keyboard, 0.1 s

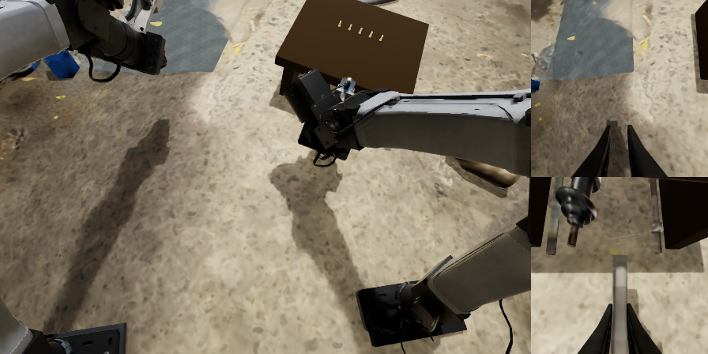R 178 519 327, 26 83 49, 92 -5 -40, 20. L -190 427 437, 16 82 55, 96 0 -28, 23. Camera 745, 7 92 40, 100 -7 0

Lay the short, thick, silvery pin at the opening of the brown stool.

R> f4 w1 x20
